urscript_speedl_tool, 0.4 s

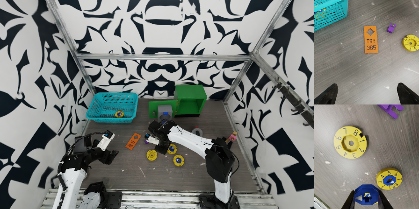R 42 779 308, -3 100 2, 45 0 90, 33. L -246 707 282, 33 77 54, 86 0 -51, 89. Camera 873, 1 76 65, 100 -1 0

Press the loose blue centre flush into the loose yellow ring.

speedl(in_tool([0.067, -0.068, 0.023, -0.01, 0.06, -0.35]), a=5) # right
rq_move(194) # right
speedl(in_tool([0.000, 0.000, 0.000, 0.00, 0.00, 0.00]), a=5) # left
rq_move(14) # left
